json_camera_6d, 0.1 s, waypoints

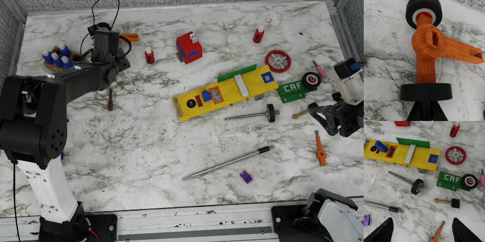R 330 -37 636, -35 -23 91, 84 -50 20, 71. L -221 -199 892, -13 -37 92, 91 -40 -3, 15. Camera 790, -1 -38 -93
{"right": {"position": [0.330, -0.037, 0.636], "rotation": [-0.403, -0.836, -0.371, 0.845, -0.496, 0.200], "gripper": 0.071}, "left": {"position": [-0.221, -0.199, 0.892], "rotation": [-0.384, -0.838, -0.387, 0.914, -0.405, -0.031], "gripper": 0.015}}

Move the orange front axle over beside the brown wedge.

{"right": {"position": [0.330, -0.037, 0.636], "rotation": [-0.411, -0.835, -0.366, 0.842, -0.502, 0.198], "gripper": 0.071}, "left": {"position": [-0.190, -0.174, 0.816], "rotation": [-0.319, -0.851, -0.416, 0.946, -0.309, -0.095], "gripper": 0.000}}
